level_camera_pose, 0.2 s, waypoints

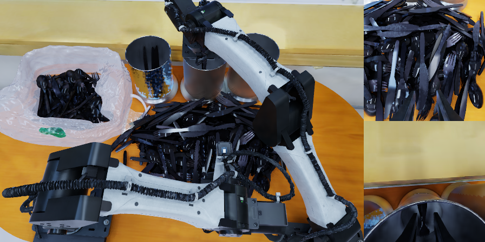R 49 589 546, 17 83 53, 98 -11 -14, 23. L 80 641 185, 8 74 67, 100 -8 -3, 31. Camera 729, -3 88 47, 100 3 0
R512647387517583553598489486023 L520660296508574567600492497031

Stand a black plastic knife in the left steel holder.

R513644385517583553598489486024 L520668298503574567600500496031
